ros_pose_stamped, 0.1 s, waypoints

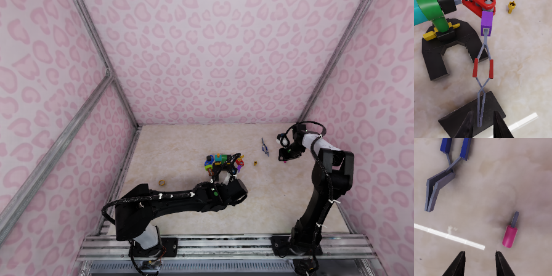R 417 -356 54, 20 13 -97, 28 -96 -7, 32. L 208 -29 116, 58 -29 -76, -42 -91 2, 22. Camera -133 67 872, 66 0 -75, -1 -100 -1
right_pose: {position: {x: 0.4168, y: -0.3558, z: 0.0542}, orientation: {x: -0.983, y: -0.139, z: -0.109, w: 0.050}}
right_gripper: {position: 0.0318}
left_pose: {position: {x: 0.2075, y: -0.0287, z: 0.1162}, orientation: {x: 0.917, y: -0.197, z: 0.336, w: 0.085}}
left_gripper: {position: 0.0219}

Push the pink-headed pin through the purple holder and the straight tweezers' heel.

right_pose: {position: {x: 0.4169, y: -0.3728, z: 0.0629}, orientation: {x: -0.988, y: -0.086, z: -0.126, w: 0.023}}
right_gripper: {position: 0.0312}
left_pose: {position: {x: 0.2080, y: -0.0285, z: 0.1161}, orientation: {x: 0.917, y: -0.199, z: 0.336, w: 0.084}}
left_gripper: {position: 0.0218}
